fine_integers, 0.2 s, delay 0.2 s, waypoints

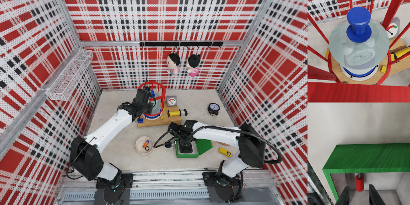R 154 -110 63, 0 -12 -99, 100 -3 0, 28. L 369 118 233, 71 -21 -68, -29 -96 -1, 51. Camera -140 91 837, 66 -2 -75, -2 -100 1
15424,-10958,6277,21951,21231,-1301,2819,36866,11842,23302,27483,-4156,12086,5128

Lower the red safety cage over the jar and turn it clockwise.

15382,-10935,6261,21919,21254,-1348,2778,37750,11710,19154,27187,-3996,12563,3894
